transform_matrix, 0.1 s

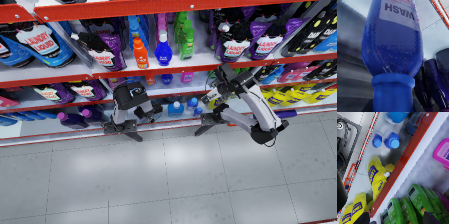R 105 -261 520, 27 7 -96, 83 48 27, 65. L 136 204 235, 41 39 -83, -70 72 -1, 40. Camera -215 23 1288, 28 -2 -96, -9 -100 0
right matrix: -0.479 0.834 0.274 0.105 0.875 0.480 0.067 -0.261 -0.076 0.272 -0.959 0.520; gripper: 0.065
left matrix: -0.589 -0.695 0.413 0.136 -0.579 0.719 0.386 0.204 -0.565 -0.012 -0.825 0.235; gripper: 0.040

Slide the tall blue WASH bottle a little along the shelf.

right matrix: -0.480 0.834 0.273 0.105 0.874 0.482 0.066 -0.261 -0.077 0.270 -0.960 0.520
left matrix: -0.601 -0.687 0.409 0.135 -0.563 0.727 0.393 0.211 -0.567 0.006 -0.824 0.227; gripper: 0.000
